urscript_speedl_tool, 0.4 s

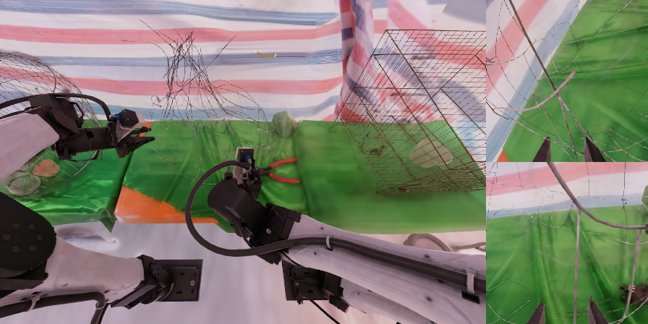R -17 406 216, -17 40 90, 98 18 11, 34. L -292 381 326, 60 54 59, 43 40 -81, 26. Camera 549, 1 86 51, 100 -1 0

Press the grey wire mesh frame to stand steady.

speedl(in_tool([0.001, 0.000, -0.078, 0.00, 0.02, 0.01]), a=5) # right
rq_move(161) # right
speedl(in_tool([0.002, 0.000, -0.072, -0.01, 0.00, 0.01]), a=5) # left
rq_move(179) # left
